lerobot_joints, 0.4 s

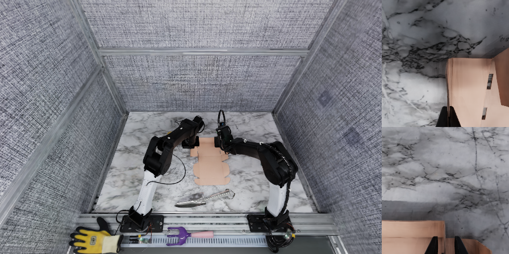R joints 28 113 68 -3 17 18, 459 -116 46, 69 3 -72, 5 -100 1, 18. L joints -31 131 109 -63 -5 -33, 406 75 35, 13 2 -99, 4 -100 -2, 2. Camera -124 72 881, 64 0 -77, 0 -100 0
{"right_j1.pos": 28.0, "right_j2.pos": 113.3, "right_j3.pos": 68.1, "right_j4.pos": -3.3, "right_j5.pos": 17.0, "right_j6.pos": 18.3, "right_grip.pos": 19, "left_j1.pos": -30.9, "left_j2.pos": 131.4, "left_j3.pos": 109.2, "left_j4.pos": -62.5, "left_j5.pos": -4.7, "left_j6.pos": -33.2, "left_grip.pos": 2}

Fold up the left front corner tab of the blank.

{"right_j1.pos": 24.6, "right_j2.pos": 123.5, "right_j3.pos": 94.9, "right_j4.pos": -42.0, "right_j5.pos": 7.2, "right_j6.pos": 20.2, "right_grip.pos": 20, "left_j1.pos": -30.7, "left_j2.pos": 131.3, "left_j3.pos": 108.9, "left_j4.pos": -62.2, "left_j5.pos": -3.7, "left_j6.pos": -32.7, "left_grip.pos": 0}
